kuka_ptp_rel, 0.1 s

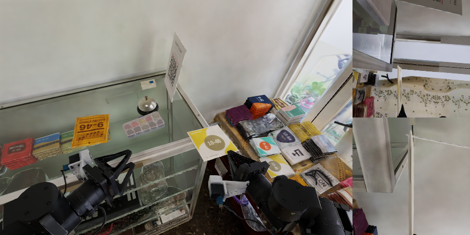R joints 76 54 72 -30 55 -77, 193 -104 429, 93 36 -12, 14 -1 99, 3. L joints -57 41 81 -46 -20 -95, 157 171 471, 79 -60 -10, 11 -3 99, 49. Camera -70 59 862, 69 -2 -73, -3 -100 0

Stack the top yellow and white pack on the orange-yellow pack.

R: PTP_REL {A1 0.47, A2 0.66, A3 -0.09, A4 0.94, A5 -0.54, A6 -0.72}
R: GRIP(0.0)
L: PTP_REL {A1 -0.12, A2 -0.37, A3 -0.58, A4 0.55, A5 0.66, A6 0.20}
L: GRIP(48.9)
